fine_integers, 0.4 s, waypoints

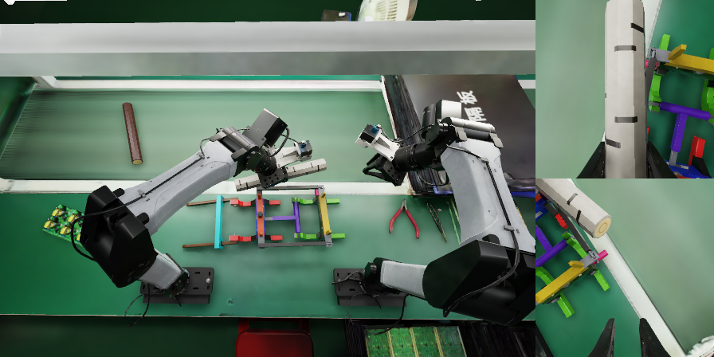R 279 -253 181, 21 44 -88, 84 -54 -7, 24. L 277 -24 147, 12 -45 -89, -96 -27 0, 36. Camera 3 5 773, 38 2 -92, 1 -100 -2
27948,-25340,18087,-24581,-13088,-5761,2395,27681,-2394,14654,22261,-16920,5486,3559

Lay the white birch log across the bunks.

27967,-25346,18108,-24581,-13089,-5760,2412,22494,-5690,15125,19855,-18662,5812,0
